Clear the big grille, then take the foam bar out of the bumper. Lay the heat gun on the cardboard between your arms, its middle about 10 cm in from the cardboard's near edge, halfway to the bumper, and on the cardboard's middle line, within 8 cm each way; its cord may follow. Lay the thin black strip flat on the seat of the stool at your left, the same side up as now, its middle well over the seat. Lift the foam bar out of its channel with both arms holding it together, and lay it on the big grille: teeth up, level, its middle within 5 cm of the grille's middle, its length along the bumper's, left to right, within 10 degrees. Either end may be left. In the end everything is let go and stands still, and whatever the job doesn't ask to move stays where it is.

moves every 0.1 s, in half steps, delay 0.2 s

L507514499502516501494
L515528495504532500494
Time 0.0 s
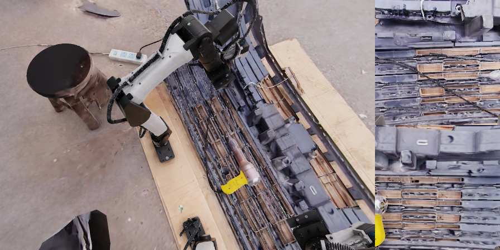C567 R579641234544588519540500408094 L530644357543589516538498408094

L520540493505546498492
L527538492507554494495
L532530492507558490492
L534526491507562488494
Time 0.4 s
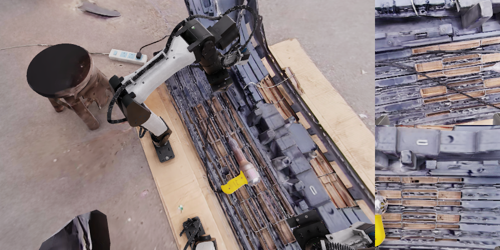C567 R579641234544588519540500408094 L530650356540591511526500403085

L534528491507562490491
L536534491506562492494
L535538489506562492491
L533538490504562491494
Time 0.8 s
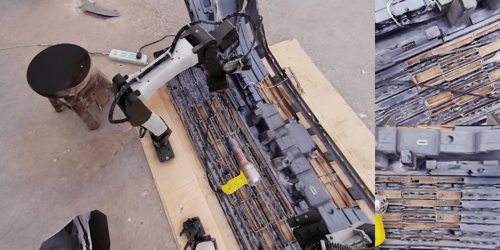C567 R579641234544588519540500408094 L533655355543590504503502400076

L531538489504562491492
L533538490504562491494
L531540487503562493491
L530540486501562492494
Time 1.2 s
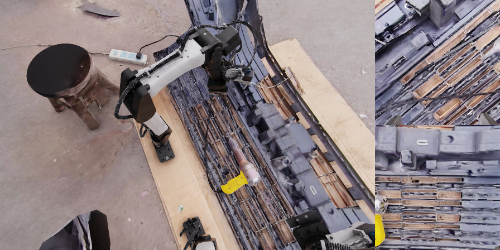C567 R579641234544588519540500408094 L537662354543590494475505403065

L529540484501562492492
L527540481500564494494
L526540479500564494491
L525540478499564493494
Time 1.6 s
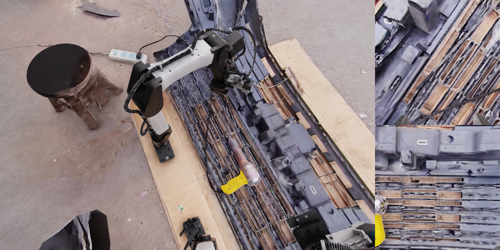C567 R579641234544588519540500408094 L541670354539590483446508416052

L527538477499564491492
L528536475499564491495
L531538474499564491492
L531540472499562493494
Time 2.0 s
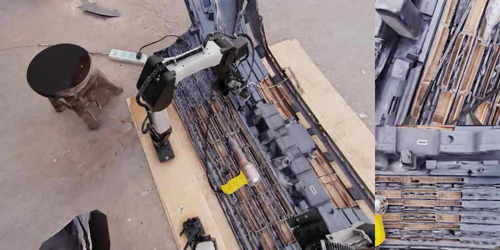C567 R579641234544588519540500408094 L544678354533591475425509435042

L534546471499556491492
L535544469499548491495
L531540472498540490500
L519530475496526494500
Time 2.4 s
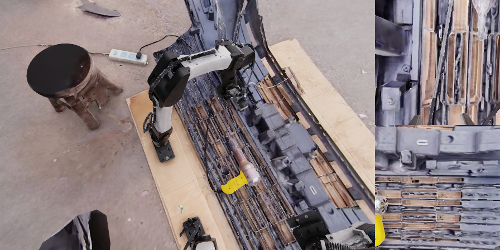C567 R579641234544588519540500408094 L547687352525591468410510458032

L511530474493516497500
L505530472492510499500
L506532470491508501500
L505530472490506502500
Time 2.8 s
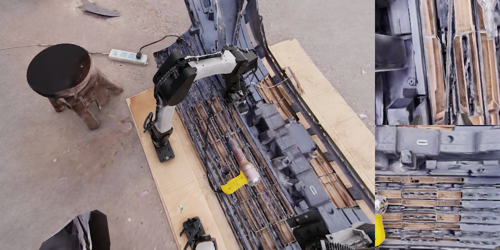C567 R579641234544588519540500408094 L551691351525591468406514469031

L505526474490504502500
L502524475490502502500
L500524474490502504500
L500524474490502504500
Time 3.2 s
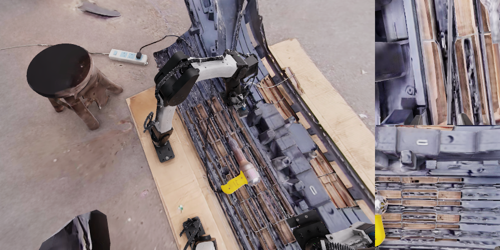C567 R579641234544588519540500408094 L552695349525591468405516472031

L499520476490500504500
L497516477490500504500
L496512479490500504500
L495508481489498506500
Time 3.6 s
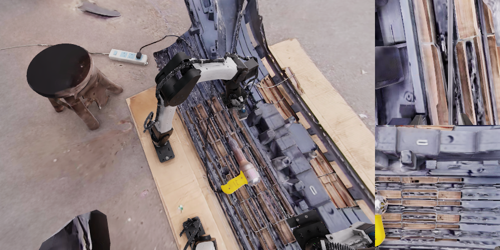C567 R579641234544588519540500408094 L553698348525591468405516473031

L493508480489498506500
L494508478489498506500
L494508478489498506500
L494508478488500508500
L491508479488500508500
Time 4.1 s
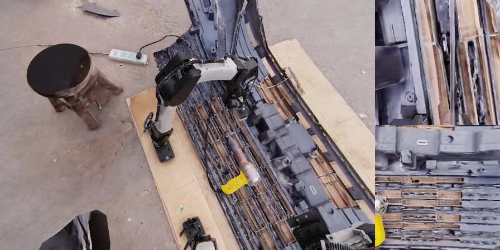C567 R579641234544588519540500408094 L553698348526591468405517473031

L491506479488498508500
L491504479489498506500
L491504479489500506500
L491504479489500506500
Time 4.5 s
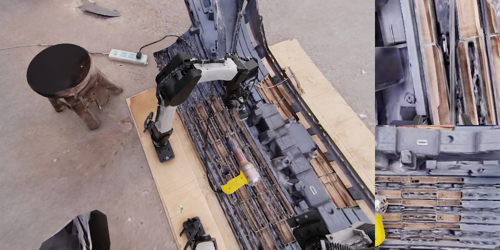C567 R579641234544588519540500408094 L553699348525591468405517473031

L491504479489500506500
L491504479489500506500
L491504479489500506500
L493504480489498506500
L492504483489498506500
L491502485491498505500
L491500490493498506500
L491500490493498506500
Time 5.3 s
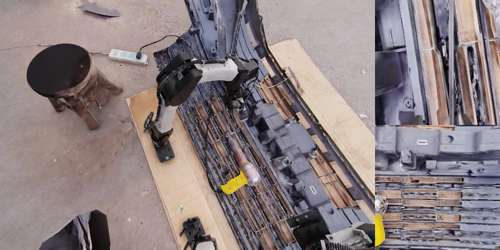C567 R579641234544588519540500408094 L554699347525591466405516473031

L491500492494500504500
L491500492494500504500
L492500492494500504500
L492500492494500504500
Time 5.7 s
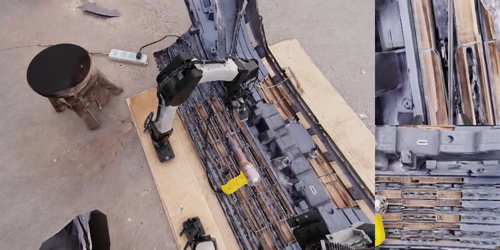C567 R579641234544588519540500408094 L553699346525591466405515472031

L492500492496500505500
L492500492496500505500
L492500492496500505500
L491504490
L490510487497500503500
L491514485
L493516486
L502512490500498496500
L507510494501498492500
L509510495501498492500
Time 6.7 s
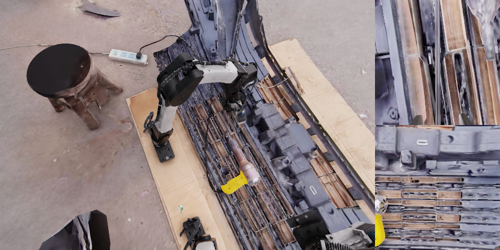C567 R579641234544588519540500408094 L551702344521591463404511473031

L515504495502498490500
L517500496502498490500
L517502496501498492500
L516504498501498492500
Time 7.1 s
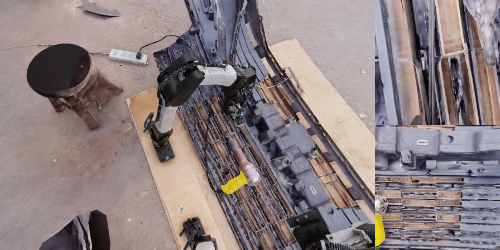C567 R579641234544588519540500408094 L551705342521591463405511472031

L514506497501498492500
L512510497500498494500
L515510495
L514508497
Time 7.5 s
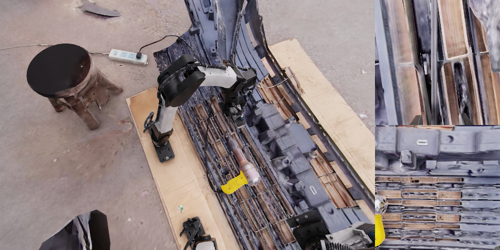C567 R579641234544588519540500408094 L551706342522591464405512472031

L514512497
L512518497
L512516497
L500500500500500500500
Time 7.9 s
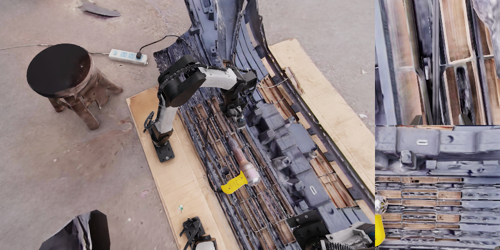C567 R579641234544588519540500408094 L552707341523590464405513472031

hold
L500498500
hold
L500502500500500500488
L500506500500500500488
L500506500500500500475
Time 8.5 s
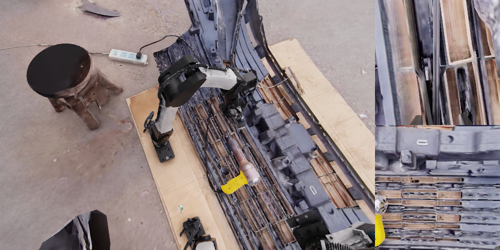C567 R579641234544588519540500408094 L552708341523590464405513472030

L500506500500500500481
L500506500500500500495
L498506499
L498506499
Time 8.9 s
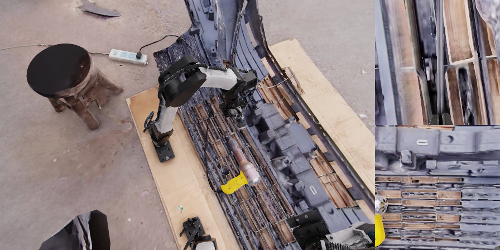C567 R579641234544588519540500408094 L553708341523590464405513472004

L498506499
L498506499
L498506499
L498506499
L498506499
L498506499
L498506499
L498506499
L498506499
L490474513
L481442525
L470402546501494498497
L466364566504490495497
L463348582507476488497
L456348583511468485497
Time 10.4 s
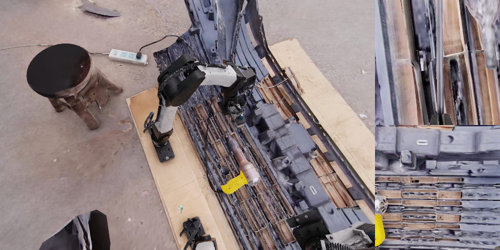C567 R579641234544588519540500408094 L550704344521590463405510469004

L445364579510460487497
L442376575509454489497
L440388570509450489497
L437392567509448489497
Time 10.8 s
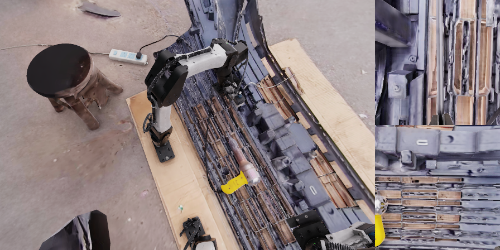C567 R579641234544588519540500408094 L545686358533590472413517454004

L432396564509446489497
L428398563511444489497
L427404556511446489497
L426410551510448491497
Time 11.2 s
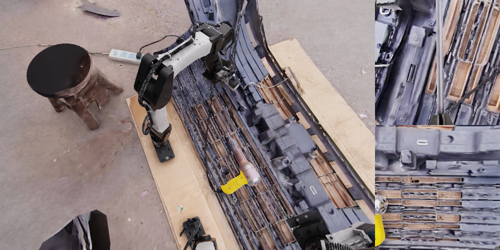C567 R579641234544588519540500408094 L535675369542589483428521433004

L443424537509460493497
L443426537509460493497
L436426538511458494497
L442430534512462492497
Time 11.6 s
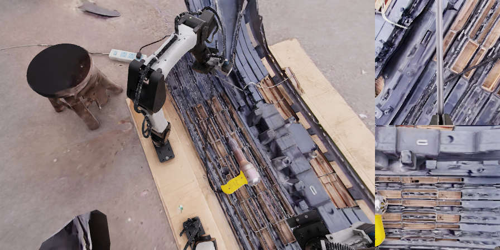C567 R579641234544588519540500408094 L526667376546588494447522418004

L438424534514458493497
L433422535514456493497
L444428531513462495497
L436428529513460495497
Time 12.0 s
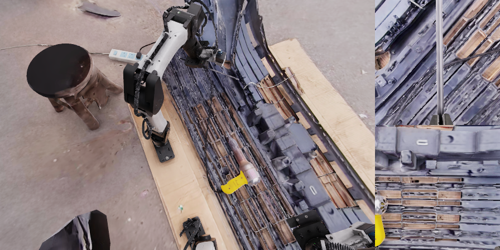C567 R579641234544588519540500408094 L519663381548588501461523411004

L428428526513456495497
L437436521515462495497
L433432520515460495497
L429430520515456495497
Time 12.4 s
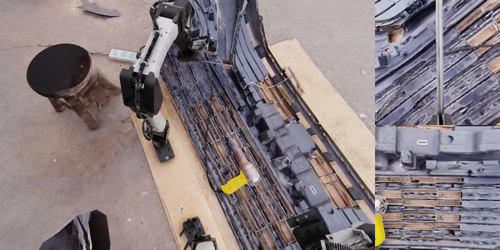C567 R579641234544588519540500408094 L509657387548587512483523404004

L412428524513446495497
L405428520513442495497
L406430512513442495497
L406432508513444495497
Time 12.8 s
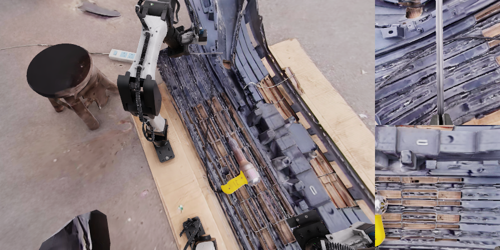C567 R579641234544588519540500408094 L501654391547586521501523403004

L405436503512444497497
L406438502512442497497
L408440496512442497497
L407440493513442499497
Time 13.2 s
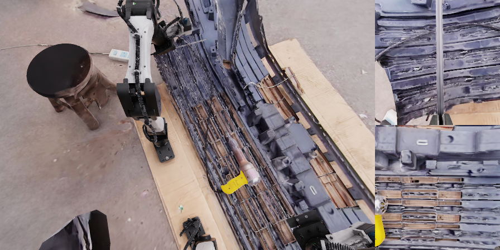C567 R579641234544588519540500408094 L487649393542585533530522407004

L407440489513442499497
L406440486513442499497
L407444483513442499497
L409446479513444499497
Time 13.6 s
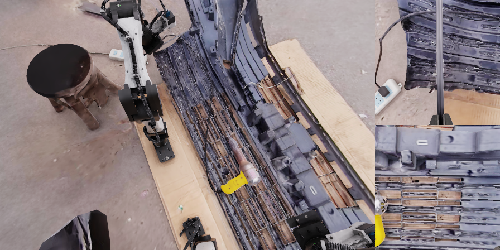C567 R579641234544588519540500408094 L471646394533584543558518421004

L411446475513444501497
L412446472513444501497
L416446469513444501497
L417448465513442501497
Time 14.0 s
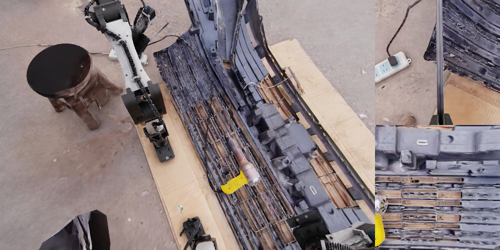C567 R579641234544588519540500408094 L458644392523584550579514440004

L418450459513442501497
L418450457512442503497
L420452453512442503497
L423452452510444502497
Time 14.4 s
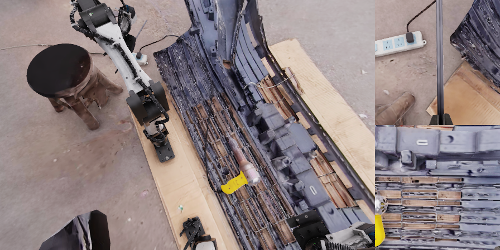C567 R579641234544588519540500408094 L445643388513583554593509465004

L422454448510444502497
L422454448509444504497
L430458451509446504497
L438460456508452506497
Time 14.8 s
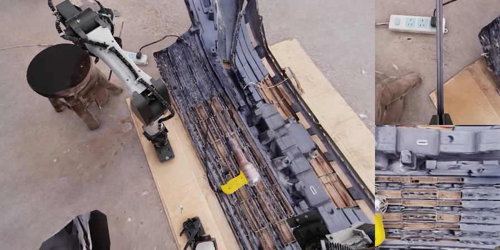C567 R579641234544588519540500408094 L434642383503583556599504489004

L444460463506458507497
L459460474507472509497
L464462478506476511497
L464470478505476509497
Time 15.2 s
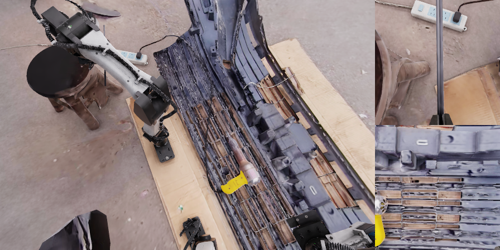C567 R579641234544588519540500408094 L424640376493583556599499514004

L464472478503476508497
L464472478502478510497
L465470479502480510497
L467468480503480512497
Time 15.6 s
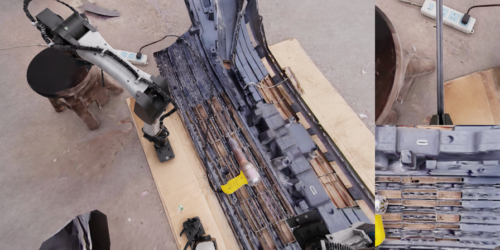C567 R579641234544588519540500408094 L421640374489583555597497523004

L467468480503480512497
L471470481503482512497
L472468484503486514497
L475468487503488514497
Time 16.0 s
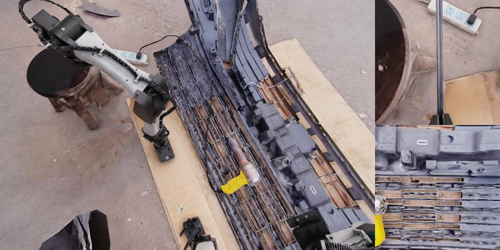C567 R579641234544588519540500408094 L419640373487583554596496529004

L479468489503490514497
L481470488503492514497
L481470488503492514497
L481470488503492514497
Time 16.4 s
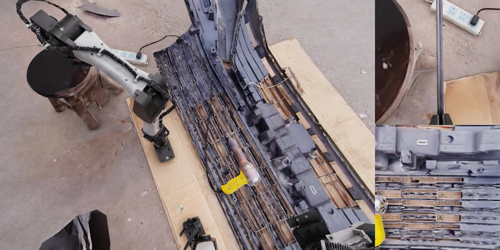C567 R579641234544588519540500408094 L418640373487583554595495531004

L483470489503492514497
L483470489503492514497
L483470489503492514497
L483470489503492514497
L483470489503494514497
L487474490503494514497
L492482492502496510497
L493486495501498507497
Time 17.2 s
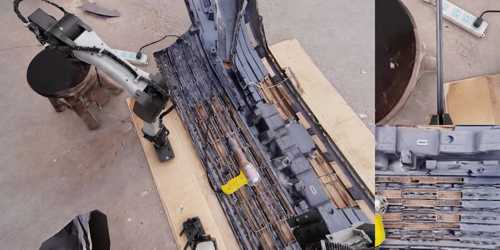C567 R579641234544588519540500408094 L417638372484583554595497533004

L495486496501498507497
L495486496501498507497
L495488496501498507497
L495488496501498507497
L495488496501498507497
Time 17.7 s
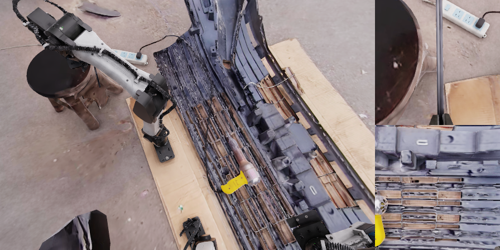C567 R579641234544588519540500408094 L416638372482582554594498533004

L497488497501498507497
L497488497501498507497
L497488497501498507497
L497488497504500506497
L498488499504500506497
L498488499504500506497
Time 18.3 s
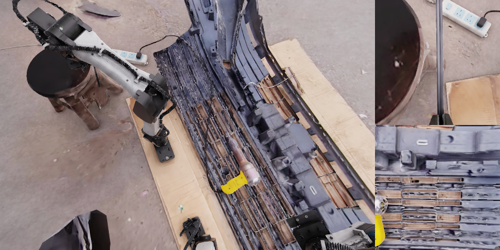C567 R579641234544588519540500408094 L416638371482583553594499534004

L500488500504500506497
L500488500504500506497
L472496505500496504497
L442506508498492504497
L440506509497492503497
L426516510495488502497
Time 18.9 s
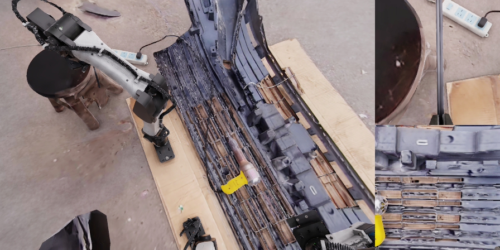C567 R579641234544588519540500408094 L415638371481583553594499535004

L419514511496488505497
L425506512499488508497
L417510513497488507497
L412512513495486507497
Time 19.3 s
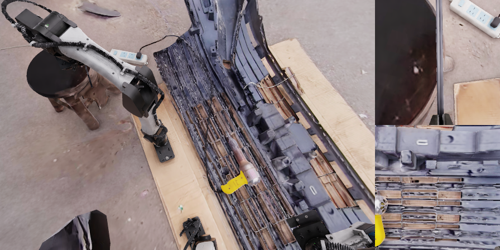C567 R579641234544588519540500408094 L405642373482586548592497539004

L419506511497488507497
L415514510496486505497
L413514511496486505497
L422510510496488505497
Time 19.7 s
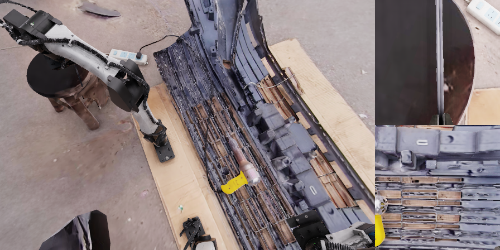C567 R579641234544588519540500408094 L394645374480587544590498545004

R484520517498498504500 L427518508495488502497
R468540534496496509500 L432520506493488501497
R466542534494498508500 L445516503493488501497
R462538534496500505495 L459518500492490499497
